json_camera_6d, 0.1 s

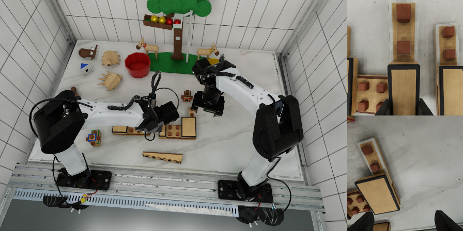R 129 -13 844, -1 47 88, 96 24 -11, 70. L -105 29 879, -15 0 99, 98 10 15, 31. Camera 847, 1 -48 -88
{"right": {"position": [0.129, -0.013, 0.844], "rotation": [0.264, -0.850, 0.455, 0.964, 0.239, -0.113], "gripper": 0.070}, "left": {"position": [-0.105, 0.029, 0.879], "rotation": [0.100, -0.995, 0.016, 0.983, 0.101, 0.151], "gripper": 0.031}}

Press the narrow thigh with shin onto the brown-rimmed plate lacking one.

{"right": {"position": [0.129, -0.014, 0.844], "rotation": [0.266, -0.850, 0.455, 0.964, 0.240, -0.114], "gripper": 0.069}, "left": {"position": [-0.109, 0.028, 0.877], "rotation": [0.116, -0.993, 0.005, 0.977, 0.115, 0.182], "gripper": 0.000}}
